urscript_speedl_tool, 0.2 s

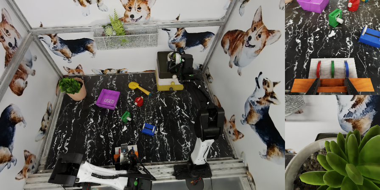R 193 675 704, -16 38 91, 99 1 17, 81. L -96 838 189, -13 60 79, 99 4 14, 40. Camera 954, -1 83 56, 100 1 0

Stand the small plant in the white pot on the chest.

speedl(in_tool([0.040, 0.031, 0.141, -0.01, 0.07, -0.01]), a=5) # right
rq_move(81) # right
speedl(in_tool([0.000, -0.001, 0.003, 0.03, -0.03, -0.01]), a=5) # left
rq_move(176) # left
